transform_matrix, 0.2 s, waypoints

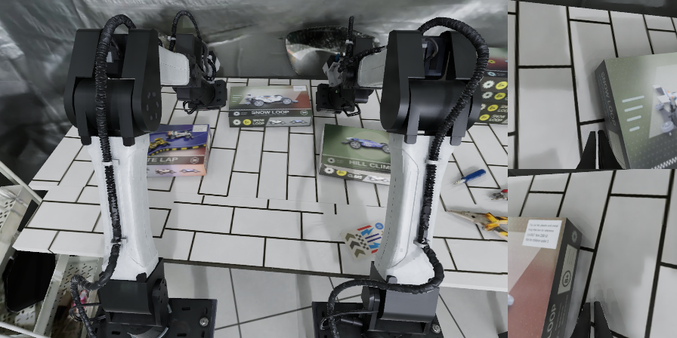R 556 -154 24, 55 32 -77, 19 -95 -25, 4. L 549 127 41, 58 -30 -76, -17 -95 25, 3. Camera -107 3 549, 63 3 -77, 3 -100 -2
right matrix: 0.810 0.191 0.555 0.556 0.006 -0.948 0.317 -0.154 0.587 -0.253 -0.769 0.024; gripper: 0.004
left matrix: 0.799 -0.167 0.578 0.549 0.016 -0.954 -0.298 0.127 0.601 0.247 -0.760 0.041; gripper: 0.003

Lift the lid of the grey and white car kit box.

right matrix: 0.802 0.202 0.561 0.558 0.018 -0.948 0.317 -0.151 0.597 -0.244 -0.765 0.027; gripper: 0.003
left matrix: 0.813 -0.143 0.565 0.547 0.025 -0.960 -0.280 0.127 0.582 0.242 -0.776 0.017
